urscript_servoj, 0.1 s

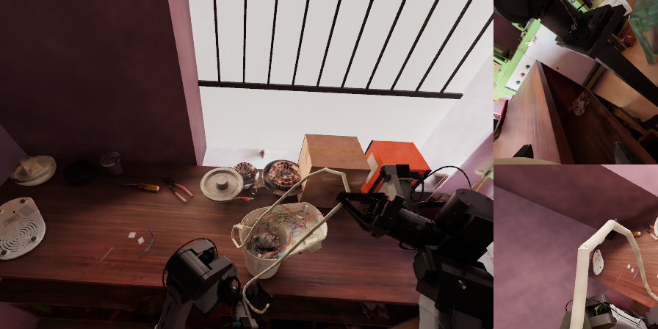R joints -21 57 91 -46 -77 54, 206 -153 519, 56 83 -5, 31 -27 -91, 6. L joints -40 118 14 74 61 78, 116 -41 40, -25 -94 -24, -55 34 -76, 64. Camera -77 49 907, 69 -2 -72, 1 -100 3
servoj([-0.3685, 0.9922, 1.5812, -0.7994, -1.3360, 0.9430]) # right
rq_move(237) # right
servoj([-0.7058, 2.0644, 0.2425, 1.2973, 1.0672, 1.3642]) # left
rq_move(78) # left

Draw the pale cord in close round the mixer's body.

rq_move(255) # right
servoj([-0.7081, 2.0850, 0.2343, 1.3144, 1.0158, 1.3211]) # left
rq_move(76) # left
